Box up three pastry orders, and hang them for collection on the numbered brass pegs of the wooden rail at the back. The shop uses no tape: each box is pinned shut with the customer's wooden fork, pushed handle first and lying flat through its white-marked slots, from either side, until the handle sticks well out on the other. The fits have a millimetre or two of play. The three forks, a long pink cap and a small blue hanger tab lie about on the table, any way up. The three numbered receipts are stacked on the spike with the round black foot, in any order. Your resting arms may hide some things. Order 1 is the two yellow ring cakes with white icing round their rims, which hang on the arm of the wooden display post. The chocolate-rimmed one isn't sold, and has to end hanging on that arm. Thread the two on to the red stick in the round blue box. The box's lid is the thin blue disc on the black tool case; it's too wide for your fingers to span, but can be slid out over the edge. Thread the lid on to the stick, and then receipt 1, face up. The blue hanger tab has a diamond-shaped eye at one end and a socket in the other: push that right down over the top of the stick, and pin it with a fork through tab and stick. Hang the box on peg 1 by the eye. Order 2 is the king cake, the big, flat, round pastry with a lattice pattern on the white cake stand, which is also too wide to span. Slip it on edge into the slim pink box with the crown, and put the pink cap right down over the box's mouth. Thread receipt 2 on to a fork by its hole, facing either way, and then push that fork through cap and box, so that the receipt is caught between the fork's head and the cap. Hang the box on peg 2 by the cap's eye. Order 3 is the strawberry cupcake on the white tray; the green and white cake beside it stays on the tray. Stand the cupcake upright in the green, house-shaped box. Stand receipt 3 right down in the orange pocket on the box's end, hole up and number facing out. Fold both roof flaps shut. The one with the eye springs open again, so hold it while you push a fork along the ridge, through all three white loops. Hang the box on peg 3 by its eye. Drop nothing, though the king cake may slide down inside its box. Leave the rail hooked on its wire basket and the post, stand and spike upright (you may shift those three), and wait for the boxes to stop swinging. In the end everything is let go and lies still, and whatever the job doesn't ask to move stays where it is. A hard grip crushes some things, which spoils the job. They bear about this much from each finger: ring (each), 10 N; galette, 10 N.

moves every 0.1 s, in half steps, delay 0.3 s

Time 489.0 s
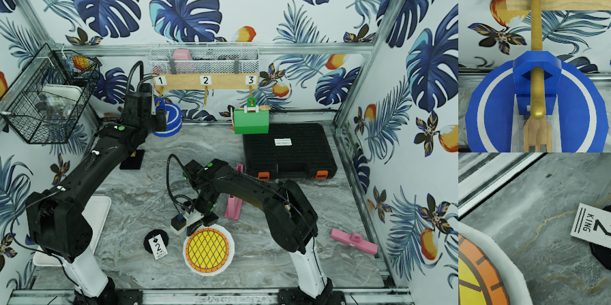C551 R465695324457576452426500567000 L435649412500551586600500500047

hold
hold
hold
R500500500
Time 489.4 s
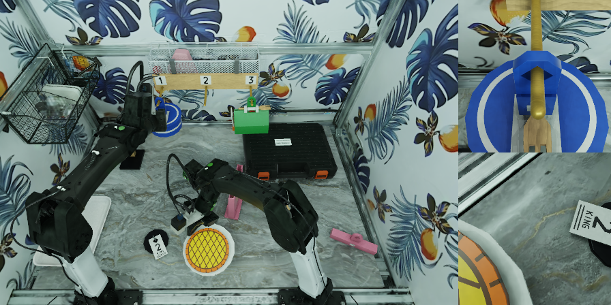C551 R465695324457577453426500567000 L435649412500551586600500500047

R500502500501500502500
R508504494
R514504489
R518504484
R518504484
R518506484
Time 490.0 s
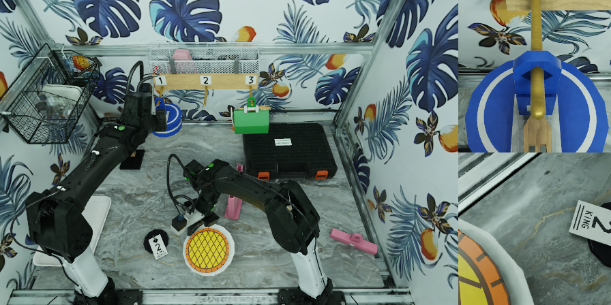C551 R466695324456577453426498567000 L435649412500551586600500500047

R519504482
R519504482
R519504482
R519504482
